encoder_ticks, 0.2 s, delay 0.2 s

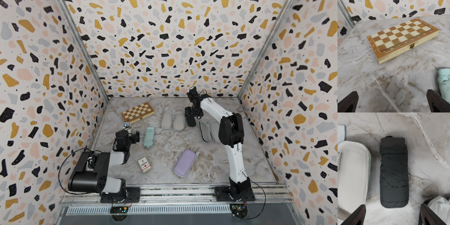R joints 22 132 116 -58 5 17, 484 -124 90, 30 2 -95, 8 -100 1, 74. L joints -4 81 15 39 -8 1, 351 304 82, 89 9 -44, 7 -100 -7, 94. Camera -145 62 870, 64 -2 -77, -1 -100 1
2300,3546,3368,1388,2110,2241,74,2003,2970,2224,2488,1952,2065,94

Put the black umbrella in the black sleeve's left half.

2281,3577,3410,1397,2092,2187,73,2003,2970,2224,2488,1952,2065,94
